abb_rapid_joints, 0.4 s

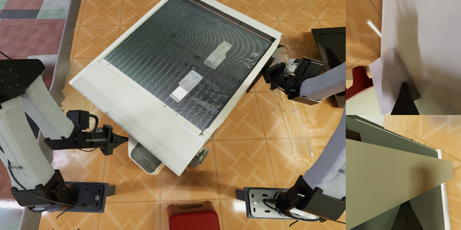R joints -17 142 65 40 -32 53, 516 -373 255, 80 31 -52, -38 -42 -83, 0. L joints 6 134 19 35 50 -67, 202 200 216, 19 -75 -63, 87 -17 46, 0. Camera 54 0 887, 36 2 -93, 3 -100 -1
T_ROB_R: MoveAbsJ [-16.7,142.1,64.6,39.9,-31.5,53.2], vmax, fine, tool0;
T_ROB_R: g_MoveTo 0.0;
T_ROB_L: MoveAbsJ [5.6,133.8,19.5,35.2,50.2,-67.2], vmax, fine, tool0;
T_ROB_L: g_MoveTo 0.0;

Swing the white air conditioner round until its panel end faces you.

T_ROB_R: MoveAbsJ [-15.9,142.0,69.7,40.5,-29.4,54.4], vmax, fine, tool0;
T_ROB_L: MoveAbsJ [0.1,131.6,19.5,36.3,58.7,-69.2], vmax, fine, tool0;
